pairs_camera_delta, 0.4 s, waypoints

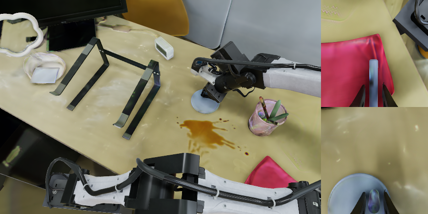R 160 -53 796, -37 18 91, 57 -73 38, 24. L 347 266 588, 44 29 85, 55 66 -51, 24. Camera 695, -4 -49 -87

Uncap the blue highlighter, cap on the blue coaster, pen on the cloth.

R: position x=-5 y=-12 z=-15 rotation rx=+1.2 ry=-1.5 rz=+0.8 grip=+1 | L: position x=-2 y=-4 z=-6 rotation rx=+0.0 ry=-0.4 rz=+0.2 grip=+1
